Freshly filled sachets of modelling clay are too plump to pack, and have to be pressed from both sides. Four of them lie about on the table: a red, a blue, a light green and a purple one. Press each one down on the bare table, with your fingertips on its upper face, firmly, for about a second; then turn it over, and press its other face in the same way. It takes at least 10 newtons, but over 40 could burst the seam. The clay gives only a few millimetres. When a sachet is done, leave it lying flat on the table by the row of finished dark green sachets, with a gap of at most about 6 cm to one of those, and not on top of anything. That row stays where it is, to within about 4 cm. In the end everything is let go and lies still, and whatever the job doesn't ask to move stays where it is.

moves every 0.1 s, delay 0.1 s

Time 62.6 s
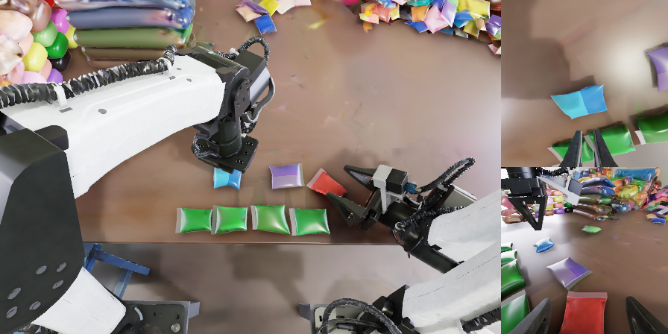C565 R549630301419510558558500581071 L492622308500600501594500465012

R501497501493503498500 L492495514497470501500
R501492502486507497500 L490502512495469502500
R502490503480509496500 L491507513494468502500
R501494501474510497500 L491511514493468502500
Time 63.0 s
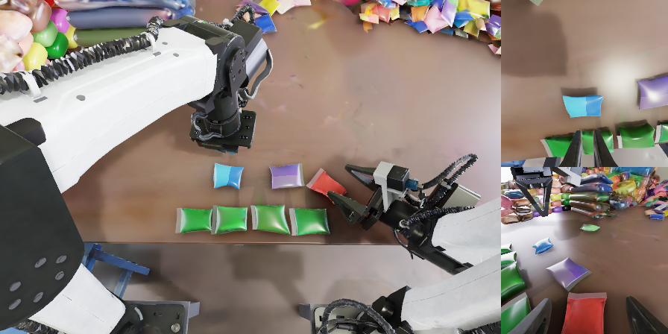C565 R550626302422515561562500578071 L491616315502600505600498493012

R498502498467511499500 L491513515493468502500
R498506498465511499500 L491512517493468502500
R500505499465511497500 L491513517493468502500
R502505499465511496500 L491514518493468502500
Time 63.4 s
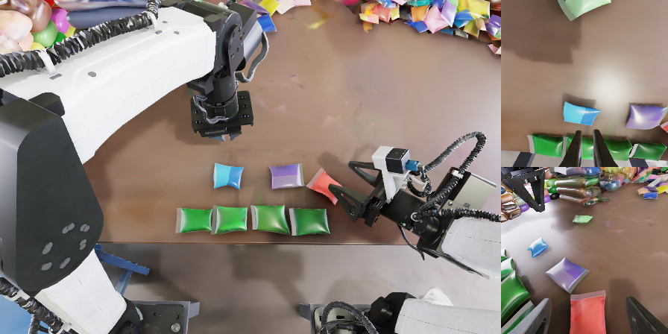C565 R549624301428533561569517571071 L490615321502600504598497522012

R502505498465510495500 L490516517493468502500
R502505496466510494500 L490518517493468502500
R502506495467509492500 L491519517493469502500
R502505494468508490500 L491520518493469502500
